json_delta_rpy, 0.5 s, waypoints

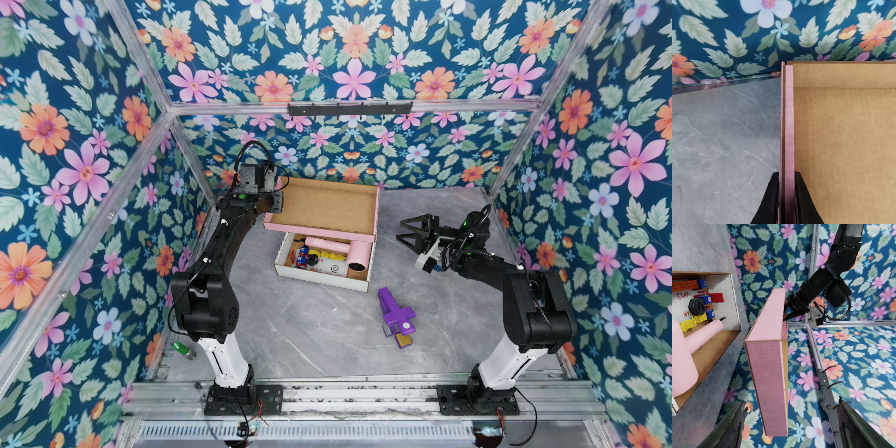R 383 -127 235, 19 98 0, 0 0 100, 67. L 518 259 226, 71 -9 -70, -14 -99 -1, 11. Camera -107 50 910, 61 1 -79, 0 -100 -2

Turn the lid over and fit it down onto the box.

{"right": {"position": {"x": 6.1, "y": 15.9, "z": 2.2}, "rotation": {"roll": 0.0, "pitch": -0.7, "yaw": -1.1}}, "left": {"position": {"x": -44.4, "y": 10.3, "z": 22.9}, "rotation": {"roll": -0.5, "pitch": 1.3, "yaw": -3.7}, "grip": 0.00}}
